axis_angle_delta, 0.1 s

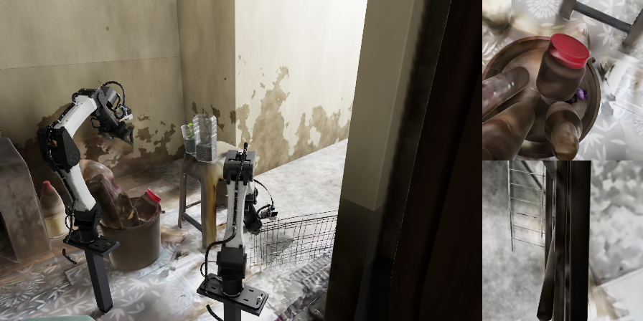R 402 -214 287, 35 -12 -93, -74 -64 -20, 16. L 275 350 661, 51 2 -86, 2 -100 -1, 94. Camera -665 -637 1107, 84 39 -39, 42 -91 0

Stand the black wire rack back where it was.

right position: -2.0 -3.0 2.6; rotation: -0.05 -0.23 0.97 4.5; gripper: 0.0
left position: 0.0 0.0 0.0
